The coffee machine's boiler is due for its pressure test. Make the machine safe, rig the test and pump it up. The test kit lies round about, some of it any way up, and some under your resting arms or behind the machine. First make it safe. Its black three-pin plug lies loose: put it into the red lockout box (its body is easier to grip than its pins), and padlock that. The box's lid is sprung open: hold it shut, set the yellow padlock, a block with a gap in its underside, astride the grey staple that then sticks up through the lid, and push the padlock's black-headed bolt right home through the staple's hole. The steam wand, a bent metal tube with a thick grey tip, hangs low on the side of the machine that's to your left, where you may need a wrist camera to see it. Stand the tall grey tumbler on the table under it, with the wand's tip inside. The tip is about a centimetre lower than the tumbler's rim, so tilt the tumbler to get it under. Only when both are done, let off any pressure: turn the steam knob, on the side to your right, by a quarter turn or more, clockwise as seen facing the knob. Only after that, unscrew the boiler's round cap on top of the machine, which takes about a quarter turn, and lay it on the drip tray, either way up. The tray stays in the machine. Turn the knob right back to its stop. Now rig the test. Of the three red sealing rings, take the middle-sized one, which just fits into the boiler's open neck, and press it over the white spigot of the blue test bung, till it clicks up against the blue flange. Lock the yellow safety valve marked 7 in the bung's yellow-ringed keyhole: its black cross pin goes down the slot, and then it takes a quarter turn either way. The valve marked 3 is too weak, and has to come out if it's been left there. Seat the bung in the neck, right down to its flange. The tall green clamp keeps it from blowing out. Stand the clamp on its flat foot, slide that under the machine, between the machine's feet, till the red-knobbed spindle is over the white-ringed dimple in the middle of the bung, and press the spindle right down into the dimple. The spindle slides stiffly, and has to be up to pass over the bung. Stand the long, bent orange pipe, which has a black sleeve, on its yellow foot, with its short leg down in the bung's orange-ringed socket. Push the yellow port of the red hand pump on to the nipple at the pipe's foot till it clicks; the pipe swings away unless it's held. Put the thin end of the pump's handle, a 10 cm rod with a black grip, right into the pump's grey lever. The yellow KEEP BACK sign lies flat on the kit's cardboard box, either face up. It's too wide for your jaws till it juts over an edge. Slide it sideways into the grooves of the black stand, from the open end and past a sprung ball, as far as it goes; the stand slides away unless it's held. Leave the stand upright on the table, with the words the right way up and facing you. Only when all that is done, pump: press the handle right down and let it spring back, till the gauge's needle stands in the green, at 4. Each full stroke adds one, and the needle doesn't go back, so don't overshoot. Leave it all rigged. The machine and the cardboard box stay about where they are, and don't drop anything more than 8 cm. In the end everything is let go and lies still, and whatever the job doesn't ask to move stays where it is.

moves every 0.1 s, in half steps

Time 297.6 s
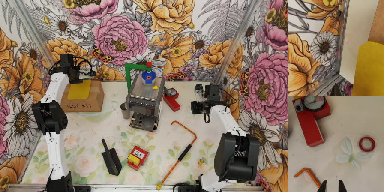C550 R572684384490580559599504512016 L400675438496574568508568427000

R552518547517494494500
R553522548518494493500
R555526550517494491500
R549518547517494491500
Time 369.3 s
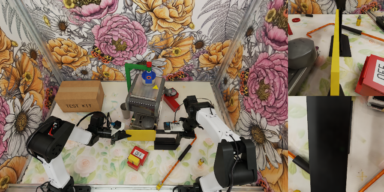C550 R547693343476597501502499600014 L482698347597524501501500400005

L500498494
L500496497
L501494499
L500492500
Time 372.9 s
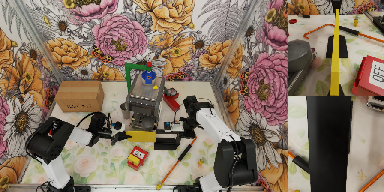C550 R547693343476597501502499600014 L483697345597524498498501400005

L503502503
L504504504500500500495
L506504503
L507506504500502500495
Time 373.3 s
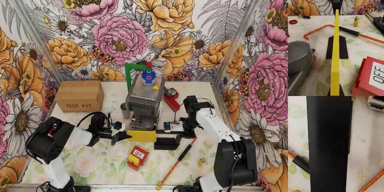C550 R547693343476597501502499600014 L484697345597524498498501400005

L509506505
L513506507501504501495
L516506507
L516504507
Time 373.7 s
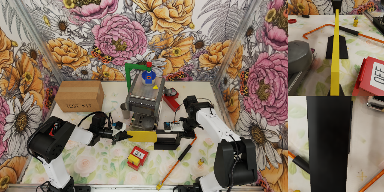C550 R547693343476597501502499600014 L485698346597524497497500400005

L517504508503504500495
L513504507
L509504505
L506504506
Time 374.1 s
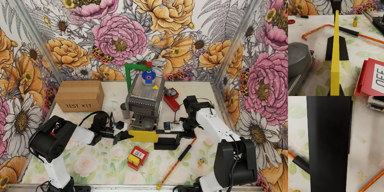C550 R547693343476597501502499600014 L486698346597524497496500400005

L504504507
L504504507
L504504507
L503504506
L500502503
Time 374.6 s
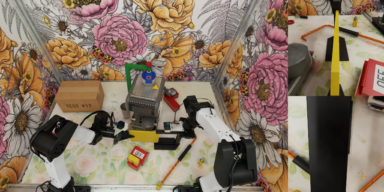C550 R547693343476597501502499600014 L487698346597524495495500400005

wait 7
L501500501501496501495
L503500500501492501495
L506498497501490501495
L508496497501486501495
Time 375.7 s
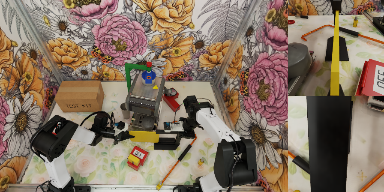C550 R547693343476597501502499600014 L487698346597524497497500400005

L513496501501486501495
L517494505501486501495
L524494509501486501495
L526494514501486501495
